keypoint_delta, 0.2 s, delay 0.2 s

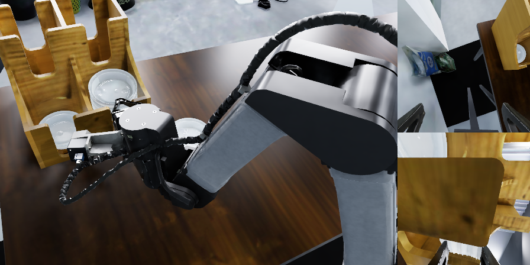R -99 465 451, -45 22 87, -11 -98 19, 39. L -421 240 280, -13 87 47, 98 3 21, 93. Camera 554, 7 75 66, 99 -10 0

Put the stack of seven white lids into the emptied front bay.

R502527499495492501498500499
